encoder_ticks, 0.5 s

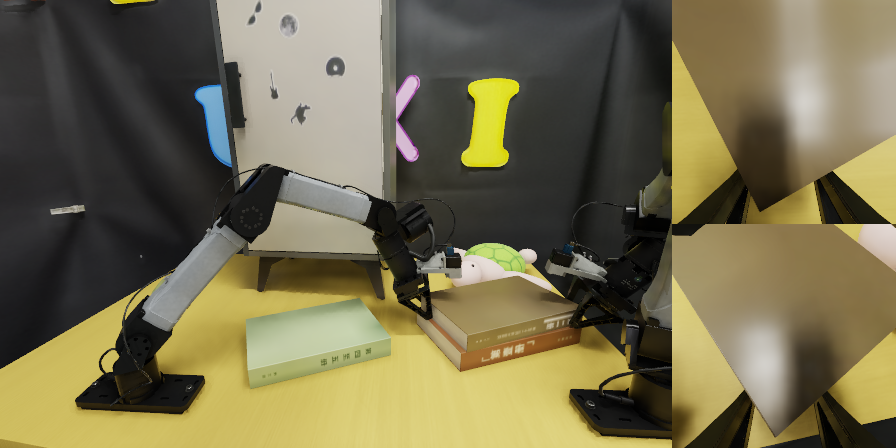R joints -30 83 39 -57 -36 -105, 197 -397 51, 17 59 -79, 96 -29 -2, 58. L joints -62 137 116 -45 16 31, 221 -115 51, -6 -47 -88, -99 12 0, 58. Camera -411 -2 414, 96 12 -26, 11 -99 -5
1711,2992,2496,1403,1634,848,58,1341,3608,3364,1540,2233,2406,58

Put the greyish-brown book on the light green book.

1704,2999,2490,1379,1550,812,44,1334,3600,3374,1560,2274,2415,44
